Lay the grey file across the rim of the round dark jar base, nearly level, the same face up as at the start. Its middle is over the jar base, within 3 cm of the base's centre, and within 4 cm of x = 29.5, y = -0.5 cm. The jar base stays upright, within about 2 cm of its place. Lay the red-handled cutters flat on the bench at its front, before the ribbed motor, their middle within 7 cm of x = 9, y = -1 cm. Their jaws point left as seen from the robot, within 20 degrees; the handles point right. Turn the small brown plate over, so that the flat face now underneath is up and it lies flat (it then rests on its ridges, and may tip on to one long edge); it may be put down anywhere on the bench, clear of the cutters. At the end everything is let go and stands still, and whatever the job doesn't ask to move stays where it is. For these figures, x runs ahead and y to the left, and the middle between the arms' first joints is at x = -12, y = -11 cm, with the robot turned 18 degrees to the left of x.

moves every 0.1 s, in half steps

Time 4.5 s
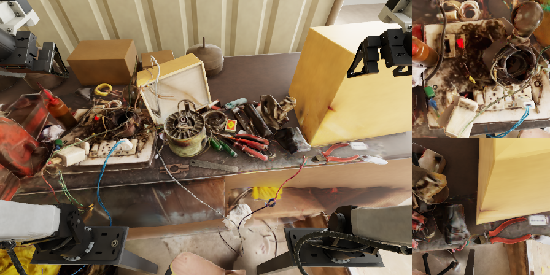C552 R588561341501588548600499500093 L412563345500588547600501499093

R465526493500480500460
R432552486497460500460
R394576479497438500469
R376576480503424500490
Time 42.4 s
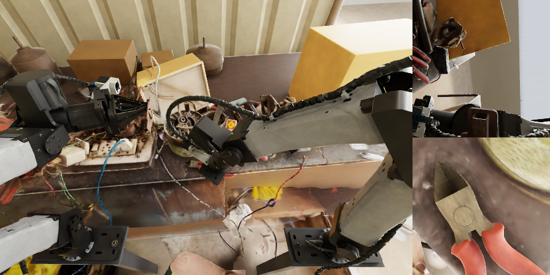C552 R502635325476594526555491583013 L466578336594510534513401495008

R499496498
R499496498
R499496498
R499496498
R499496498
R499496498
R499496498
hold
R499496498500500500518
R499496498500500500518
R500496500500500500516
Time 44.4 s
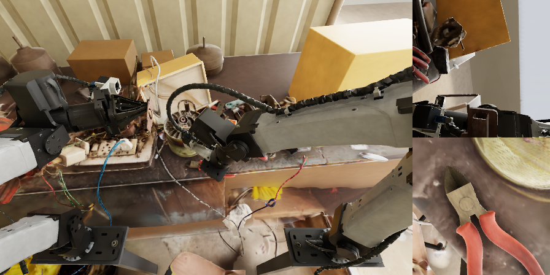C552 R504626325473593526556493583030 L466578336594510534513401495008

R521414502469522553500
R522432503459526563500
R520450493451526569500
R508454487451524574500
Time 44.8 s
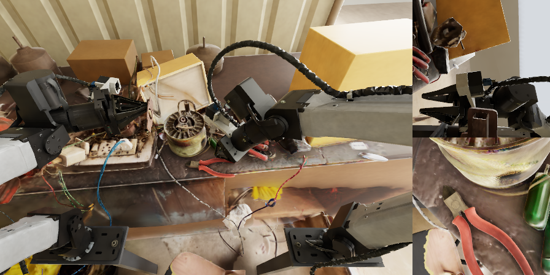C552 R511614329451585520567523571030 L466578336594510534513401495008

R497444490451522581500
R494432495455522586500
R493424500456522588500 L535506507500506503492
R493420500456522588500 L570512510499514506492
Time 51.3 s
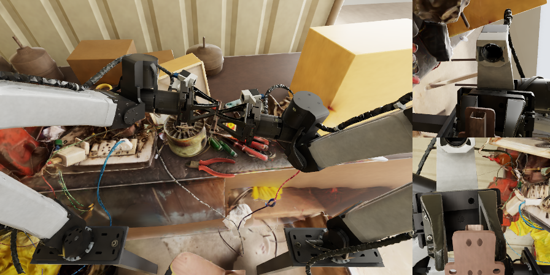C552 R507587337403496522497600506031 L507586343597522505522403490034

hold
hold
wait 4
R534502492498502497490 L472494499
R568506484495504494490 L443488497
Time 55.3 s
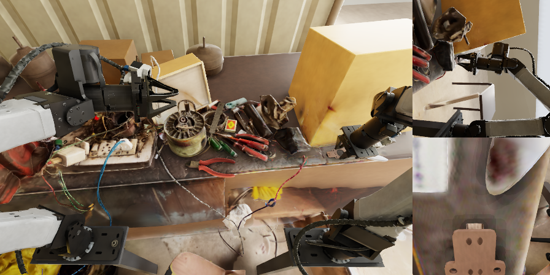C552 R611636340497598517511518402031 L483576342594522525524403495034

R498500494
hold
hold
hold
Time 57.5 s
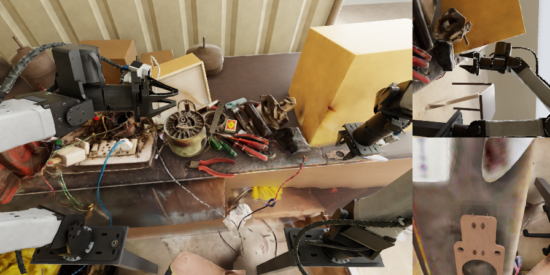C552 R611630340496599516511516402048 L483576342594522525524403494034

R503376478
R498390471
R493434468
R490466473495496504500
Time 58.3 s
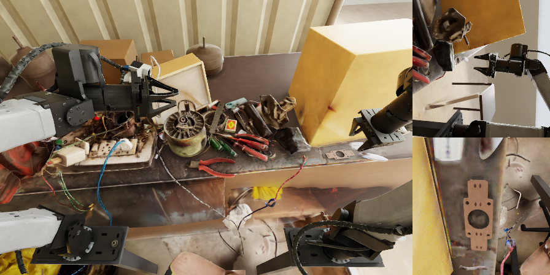C552 R611615337496599515511516402048 L483576342594522525524403494034

R500486497
R500490500
R500496503
hold
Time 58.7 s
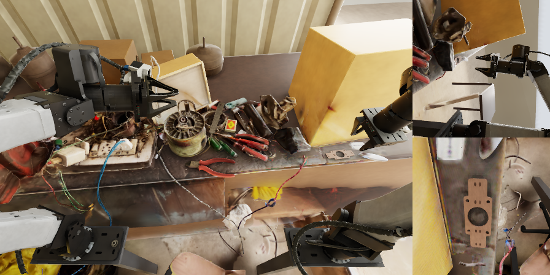C552 R611614336497599516512517402048 L483576342594522525524403494034

hold
hold
hold
hold
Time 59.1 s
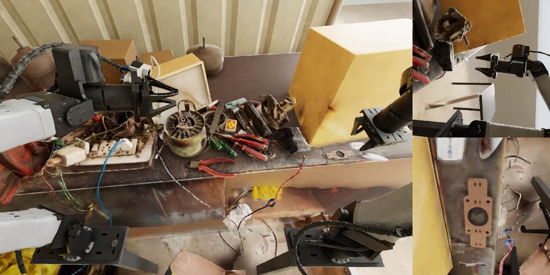C552 R611614336497599516512517402048 L483576342594522525524403494034

hold
hold
hold
hold
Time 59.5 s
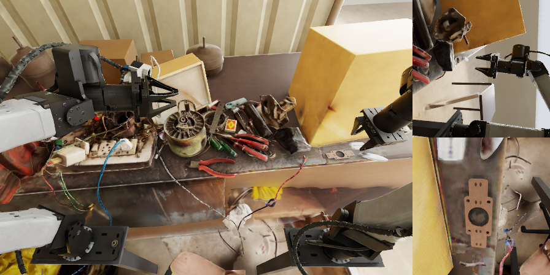C552 R611614336497599517512517402048 L483576342594522525524403494034

hold
hold
hold
hold
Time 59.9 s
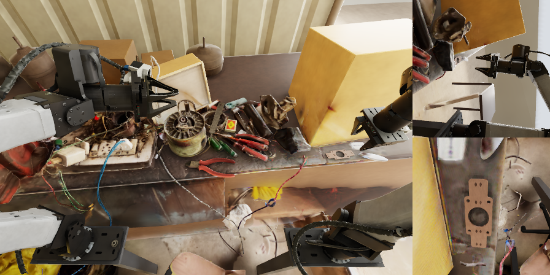C552 R611614336497599517512517402048 L483576342594522525524403494034

done
